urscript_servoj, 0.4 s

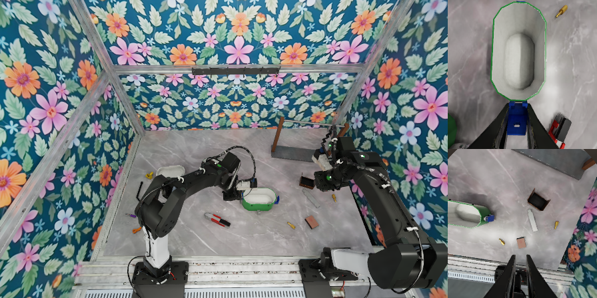R joints 0 73 72 -74 -4 -10, 253 -295 205, 25 5 -97, 18 -98 0, 17. L joints -38 107 73 -38 24 49, 277 1 75, -3 -49 -87, -100 2 2, 24. Camera -114 71 888, 63 0 -78, -2 -100 -1
servoj([-0.0067, 1.2683, 1.2644, -1.2976, -0.0622, -0.1725]) # right
rq_move(208) # right
servoj([-0.6573, 1.8714, 1.2791, -0.6566, 0.4167, 0.8555]) # left
rq_move(190) # left

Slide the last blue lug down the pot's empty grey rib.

servoj([-0.6571, 1.8715, 1.2655, -0.6339, 0.4158, 0.8555]) # left
rq_move(255) # left
